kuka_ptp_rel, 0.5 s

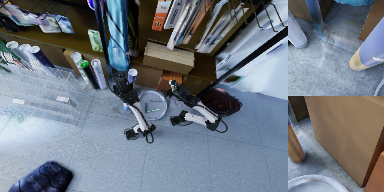R joints 34 48 50 -28 10 7, 263 -81 294, 83 38 -42, 39 -92 -4, 92. L joints 18 77 104 -74 15 16, 312 284 378, 71 -4 -71, -7 -100 -1, 92. Camera -112 366 1193, 35 -24 -91, -29 -95 14

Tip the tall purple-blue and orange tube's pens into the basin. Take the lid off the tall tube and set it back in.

R: PTP_REL {A1 6.66, A2 10.83, A3 -0.37, A4 14.36, A5 3.37, A6 -0.04}
L: PTP_REL {A1 -6.54, A2 -2.18, A3 -1.22, A4 4.17, A5 -3.59, A6 -5.30}
